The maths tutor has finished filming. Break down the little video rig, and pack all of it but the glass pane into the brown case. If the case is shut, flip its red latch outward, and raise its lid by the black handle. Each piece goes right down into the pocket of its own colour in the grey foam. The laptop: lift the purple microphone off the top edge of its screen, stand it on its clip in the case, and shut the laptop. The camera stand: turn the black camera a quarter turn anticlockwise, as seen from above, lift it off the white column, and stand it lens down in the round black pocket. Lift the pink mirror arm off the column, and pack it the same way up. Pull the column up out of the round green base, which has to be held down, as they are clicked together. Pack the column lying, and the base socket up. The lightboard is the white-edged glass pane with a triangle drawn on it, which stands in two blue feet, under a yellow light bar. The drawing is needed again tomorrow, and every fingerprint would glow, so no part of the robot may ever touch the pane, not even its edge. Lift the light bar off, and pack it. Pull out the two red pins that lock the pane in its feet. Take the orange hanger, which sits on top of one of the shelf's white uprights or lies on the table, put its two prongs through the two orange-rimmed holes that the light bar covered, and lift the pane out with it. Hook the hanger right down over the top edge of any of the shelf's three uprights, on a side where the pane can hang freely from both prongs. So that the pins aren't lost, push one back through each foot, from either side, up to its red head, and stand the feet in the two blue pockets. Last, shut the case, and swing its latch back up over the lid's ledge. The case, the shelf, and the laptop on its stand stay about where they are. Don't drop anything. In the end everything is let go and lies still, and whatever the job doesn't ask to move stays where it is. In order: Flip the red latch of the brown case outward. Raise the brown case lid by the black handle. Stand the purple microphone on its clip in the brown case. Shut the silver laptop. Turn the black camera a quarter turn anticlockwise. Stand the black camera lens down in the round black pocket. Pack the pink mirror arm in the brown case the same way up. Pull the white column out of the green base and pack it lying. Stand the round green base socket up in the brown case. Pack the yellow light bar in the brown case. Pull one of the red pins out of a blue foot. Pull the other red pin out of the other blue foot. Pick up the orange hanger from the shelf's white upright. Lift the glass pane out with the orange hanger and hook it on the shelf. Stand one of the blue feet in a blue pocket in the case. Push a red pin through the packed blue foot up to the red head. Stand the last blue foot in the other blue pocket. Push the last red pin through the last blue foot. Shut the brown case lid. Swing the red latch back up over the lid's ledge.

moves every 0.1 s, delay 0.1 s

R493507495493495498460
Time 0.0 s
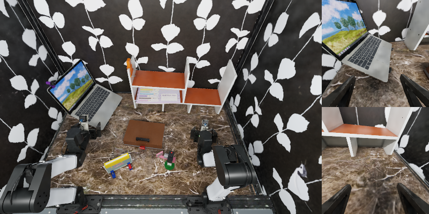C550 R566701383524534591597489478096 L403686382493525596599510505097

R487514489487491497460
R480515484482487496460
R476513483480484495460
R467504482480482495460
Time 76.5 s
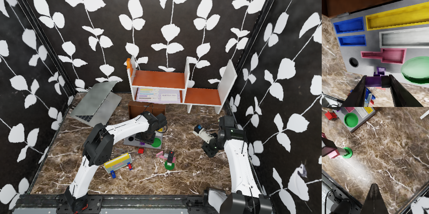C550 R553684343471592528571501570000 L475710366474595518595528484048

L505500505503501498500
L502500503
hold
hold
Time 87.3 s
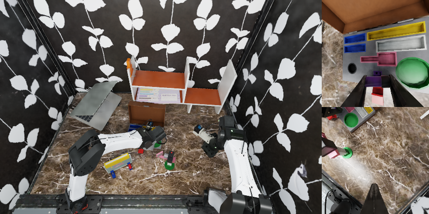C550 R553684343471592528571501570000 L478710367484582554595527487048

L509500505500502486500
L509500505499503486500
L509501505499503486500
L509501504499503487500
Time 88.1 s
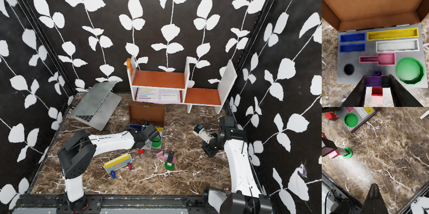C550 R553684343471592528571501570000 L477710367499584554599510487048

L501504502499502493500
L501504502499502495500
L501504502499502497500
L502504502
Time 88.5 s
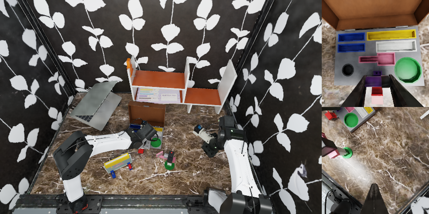C550 R553684343471592528571501570000 L476710367503585553599505486048

L502504502
L502504502
L502505502
L502504502
L502504502
L502505502
L501503502500501499516
L501502502500500500516
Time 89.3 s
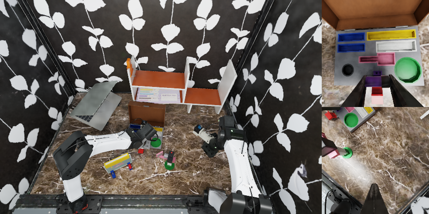C550 R553684343471592528571501570000 L476710367503585553599505486050

L501501502500500500512
L503498501
L503496502
L503496502
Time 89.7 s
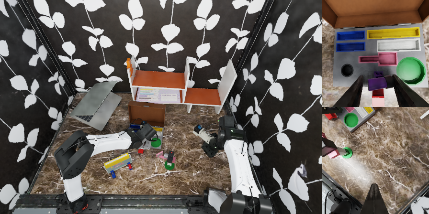C550 R553684343471592528571501570000 L476711367503585552599505487063

L503496502
L503496502
L503496502
L503496502
L503496502
L503496502
L503496502
L502497501
L501498501
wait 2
L500497500
L500495500
L500494500
L500492500
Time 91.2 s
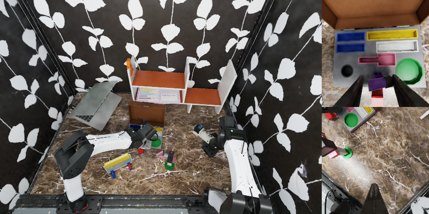C550 R553684343471592528571501570000 L477710367503585553599505487063

L499492500501500500495
L499493499
L498493499500500501494
L498493499
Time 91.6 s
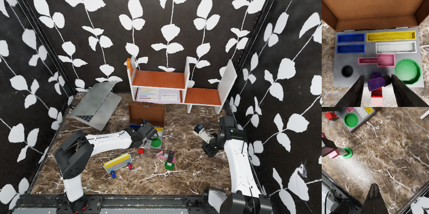C550 R553684343471592528571501570000 L477710368503585553599504487059

L497493499500500501495
L497495499
L497496499
L497495499
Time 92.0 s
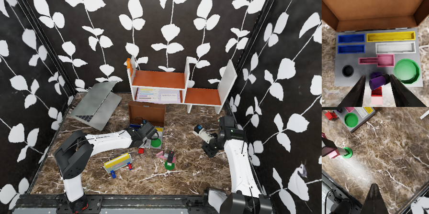C550 R553684343471592528571501570000 L477709368503585552599505487054

L498495499
L497496499
L498496500
L499497500
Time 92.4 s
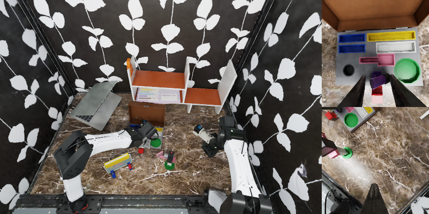C550 R553684343471592528571501570000 L477709367503585552599505487054

L500498500
hold
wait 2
L499489497499504502500
L499479494497508504500
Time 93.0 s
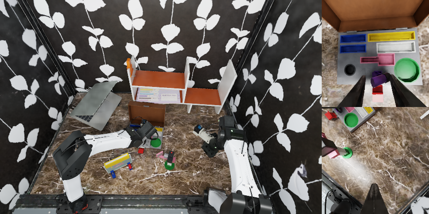C550 R553684343471592528571501570000 L476708367502585552599506486054

L501477495496514506500
L502482496494519507500
L501495493491523509500
L498505491489525511500
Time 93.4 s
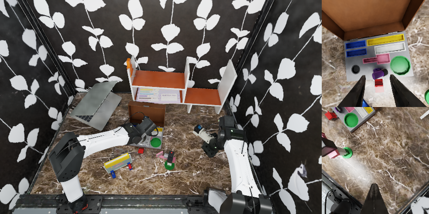C550 R553684343471592528571501570000 L477700367505586551596510474054

L498507492488525511500
L500507492488526510500
L502508493488526510500
L501512492488526511500
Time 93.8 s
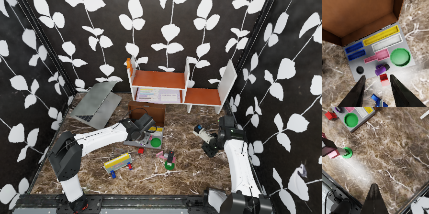C550 R553684343471592528571501570000 L476697367507590544586516452054

L501516491487526512494
L500517490486526513494
L500515491486526512489
L500514491487526512492
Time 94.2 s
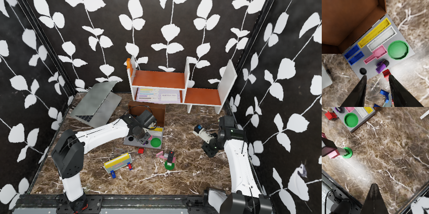C550 R553684343471592528571501570000 L477697366507593535570520432047

L499514490486526512500
L499514490486526512500
L498515490486526512500
L497515490486526512500
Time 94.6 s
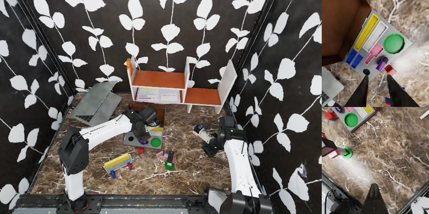C550 R553684343471592528571501570000 L477696366505596527550521416041

L497515490485525512500
L498514490485525512500
L497514489485525512500
L496514488485525512500
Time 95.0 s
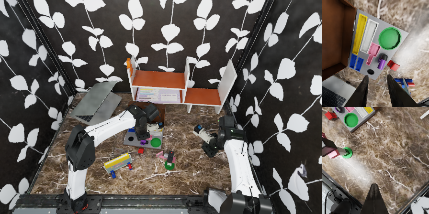C550 R553684343471592528571501570000 L478696367500598520526520405041

L495514488484525512500
L496514489484525512500
L498515490486520510500
L499516491488515508500
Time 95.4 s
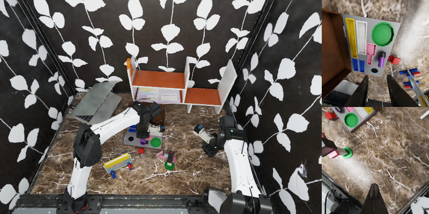C550 R553684343471592528571501570000 L478695367494599514501514401041

L501516493490511506500
L502515494491508505500
L502515494492505504500
L500515493492503503500
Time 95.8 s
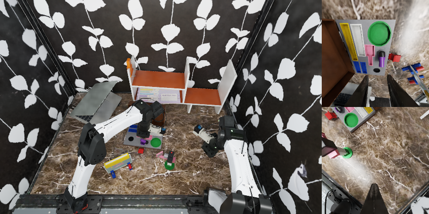C550 R553684343471592528571501570000 L478695367492599511490510401041

L498516492493501503500
L499516492493501502500
L499516492493500502500
L499516492493500502500
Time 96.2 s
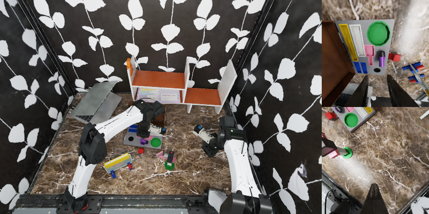C550 R553684343471592528571501570000 L478695367491599511488509401041

L499515493494500502500
L500511493495500501500
L500506495497500501500
L499502496
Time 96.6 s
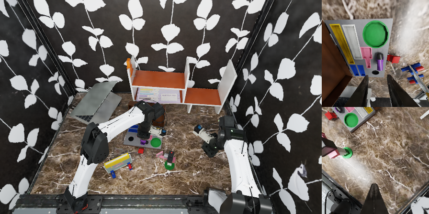C550 R553684343471592528571501570000 L478698366490599507487505401041

L498502498
L499502499
hold
hold
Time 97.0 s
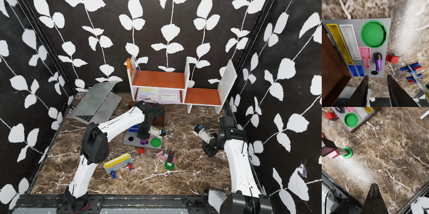C550 R553684343471592528571501570000 L478699365489599505487504401041

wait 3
L499509499498499498500
L498517498496499496500
L499517499496499494500
L502512504499500493500
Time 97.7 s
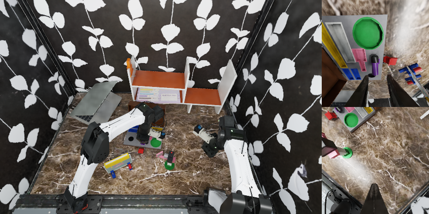C550 R553684343471592528571501570000 L476704363488599500488499401041

L505507508502500493500
L507504507503500494500
L507502507503500494500
L506501507503500495500
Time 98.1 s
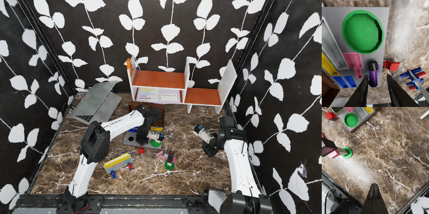C550 R553684343471592528571501570000 L476709363490599497488496401041

L505499506503500495500
L504499506503500496500
L504500506503501496500
L504499507503500496500
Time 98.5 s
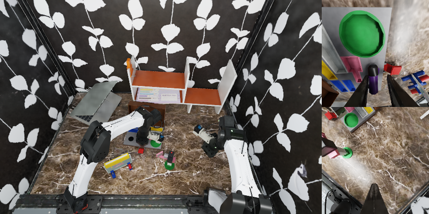C550 R553684343471592528571501570000 L476711363491600497488496401041

L504497507503500496500
L504495507503500496500
L503494506502500497500
L503494505502500497500
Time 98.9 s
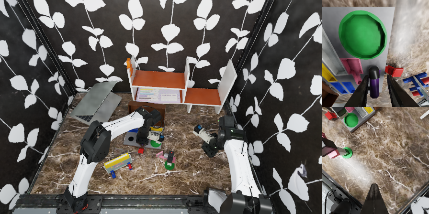C550 R553684343471592528571501570000 L476712363492600498488497401041

L503494505502500497500
L503494505502500497500
L503494505502500497500
L503494504502500498500
L503494503
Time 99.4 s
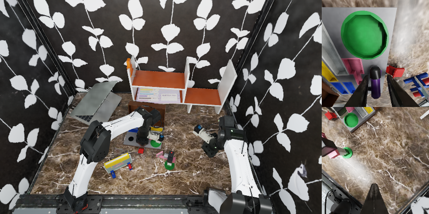C550 R553684343471592528571501570000 L476712364493600498488497401041

L502494502
L502494502
L502494502
L502494502
L502494501
L502495501
L501497500
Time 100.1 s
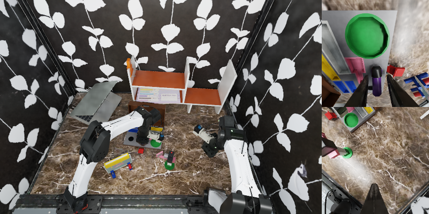C550 R553684343471592528571501570000 L477711364494600499488499401041

hold
hold
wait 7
L499501500500500500494
L499501500500500500494
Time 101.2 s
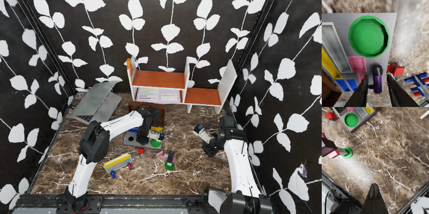C550 R553684343471592528571501570000 L477711365494600500488499401040

L499501500500500500488
L499501499500500500488
L499501499500500500488
L499501499500500500488
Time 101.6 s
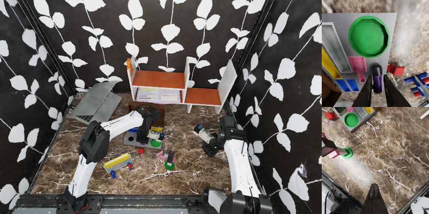C550 R553684343471592528571501570000 L477711365494600500488499401025

L499501499500500500488
L500501499500500500490
L500501499500500501491
L500501500499500501494
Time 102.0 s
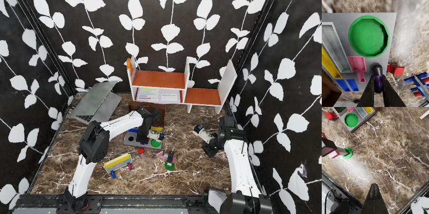C550 R553684343471592528571501570000 L477711364494600500488500401017

L499501500499500501494
L499501500500500501504
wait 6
L501500500499500500500
L502499499
L505498499
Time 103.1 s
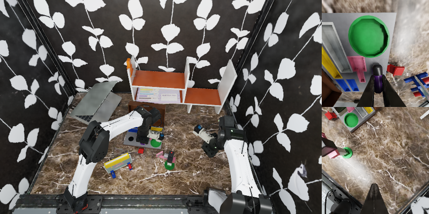C550 R553684343471592528571501570000 L477710365494600500488499401017

L506499500
L513501501499501497500
L517505501499501495500
L516508500499501496500
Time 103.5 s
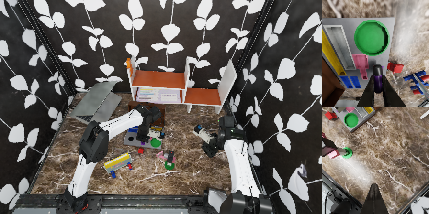C550 R553684343471592528571501570000 L478708365495600501488501401017

L515508500498502493500
L515507501498502489500
L513506502498502486500
L509505500498502484500
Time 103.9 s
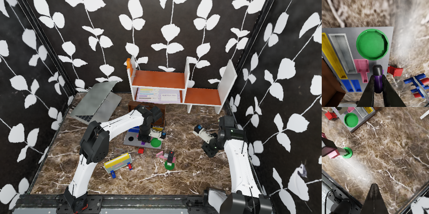C550 R553684343471592528571501570000 L481709365500600500487500401017

L506502500498501483500
L506501500498501482500
L504502499498501486500
L502502499498501490500
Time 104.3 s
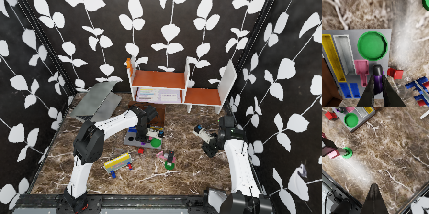C550 R553684343471592528571501570000 L480709365513599499488500401017

L500503498498501493500
L497504497498501495500
L496504497498501496500
L496504497498501497500
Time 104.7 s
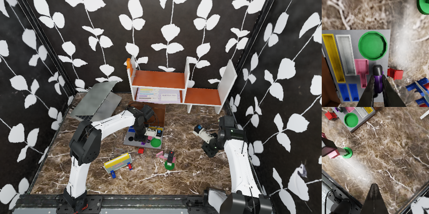C550 R553684343471592528571501570000 L480709365519598498488500401017

L498504497
L498504497
L498504497
L498504497
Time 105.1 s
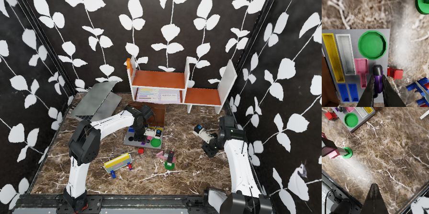C550 R553684343471592528571501570000 L479709365520598497488500401017

L498504497
L499504497
L499504497
L499503497
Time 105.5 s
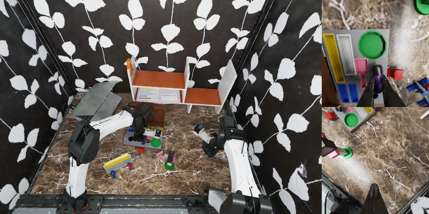C550 R553684343471592528571501570000 L479709365522598497488500401017

L499503497
L499503497
L499500497
L499496497
L499496497
L499496497
L499497497
L499497497
L499497498
L500497499
L502497502
